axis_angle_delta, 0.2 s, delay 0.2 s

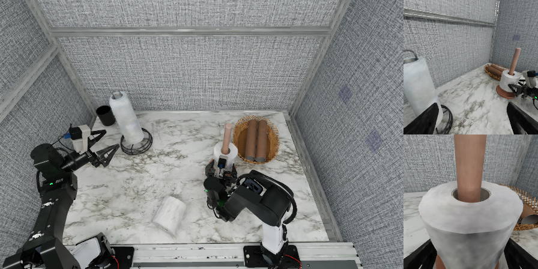R 340 -146 101, 96 -26 -11, -26 -96 3, 84. L 318 273 308, 70 -71 -1, -71 -70 2, 90. Camera -120 -50 882, 62 0 -78, -1 -100 0

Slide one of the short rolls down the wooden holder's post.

right position: 0.1 0.0 -1.9; rotation: 0.79 -0.61 0.00 0.7; gripper: 7.3
left position: 0.0 0.0 0.0; gripper: 9.1
